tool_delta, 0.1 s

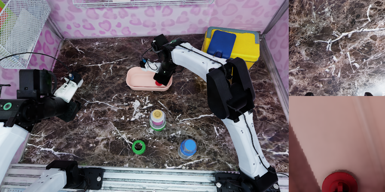R 21 675 428, -22 97 9, 43 2 90, 3. L -301 525 252, 1 87 48, 87 23 -44, 51. Camera 699, -7 88 46, 100 8 0

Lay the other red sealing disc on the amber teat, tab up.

R505499477500500500497 L500500500500500500501
